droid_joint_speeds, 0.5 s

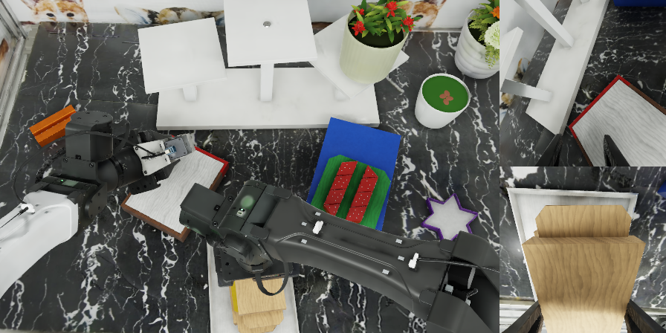R joints 62 108 87 -70 1 54, 166 3 88, 1 -3 -100, 14 -99 4, 76. L joints -12 86 43 3 24 58, 372 163 109, 61 -52 -59, -79 -34 -51, 39. Camera -17 6 836, 44 1 -90, 2 -100 -1

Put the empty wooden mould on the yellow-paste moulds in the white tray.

[0.02, 0.04, -0.09, 0.13, 0.00, -0.01, 0.35, 0.00, 0.00, 0.00, 0.00, 0.00, 0.00, 0.56]
